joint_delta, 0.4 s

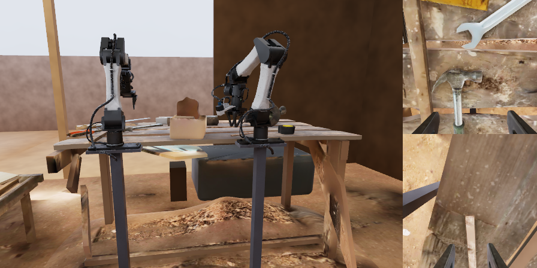R joints 17 73 44 -62 -8 -95, 167 -235 58, -6 13 -99, 93 37 0, 34. L joints 1 104 92 -66 0 1, 384 319 138, 19 0 -98, 0 -100 0, 70. Camera -1000 87 237, 97 -13 -19, -13 -99 -1

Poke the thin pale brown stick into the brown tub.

R469514489513484441499 L500500500500500500499
